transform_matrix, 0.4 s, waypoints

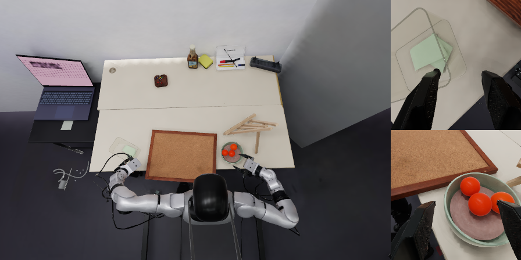R 200 -169 108, 51 75 -43, 86 -49 16, 64. L 205 410 70, 55 -4 -83, -71 -54 -44, 42. Camera 30 41 1096, 33 1 -94, -2 -100 -2
right matrix: 0.088 0.859 0.505 0.200 0.452 -0.486 0.748 -0.169 0.888 0.163 -0.431 0.108; gripper: 0.064
left matrix: 0.433 -0.713 0.552 0.205 -0.839 -0.542 -0.043 0.410 0.330 -0.445 -0.833 0.070; gripper: 0.042

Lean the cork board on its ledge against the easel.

right matrix: 0.112 0.603 0.790 0.208 0.244 -0.787 0.567 -0.174 0.963 0.129 -0.235 0.121; gripper: 0.081
left matrix: 0.051 -0.740 0.671 0.128 -0.962 -0.216 -0.165 0.373 0.266 -0.637 -0.723 0.044; gripper: 0.050
